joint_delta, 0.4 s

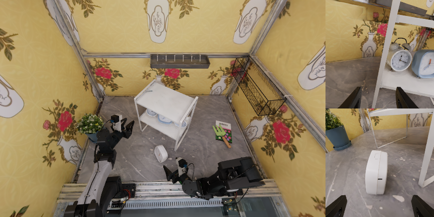R joints 94 96 13 61 57 31, 122 -3 80, 80 57 -20, 53 -82 -21, 88. L joints 3 49 23 21 30 -5, 315 240 242, 89 -45 -7, -44 -89 14, 50. Camera -130 61 894, 64 -2 -77, -2 -100 1

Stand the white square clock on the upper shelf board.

R525586544543581541499 L500500500500500500501
